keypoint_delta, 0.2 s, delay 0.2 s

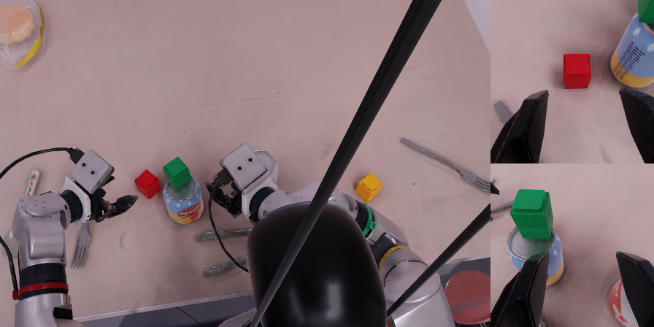R -37 775 413, -59 47 66, 74 -1 67, 53. L -215 822 413, 52 62 59, 76 -2 -65, 56. Camera 906, 0 87 49, 100 0 0

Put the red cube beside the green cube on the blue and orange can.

R556512510493491497498491505 L500500500504500497497500503
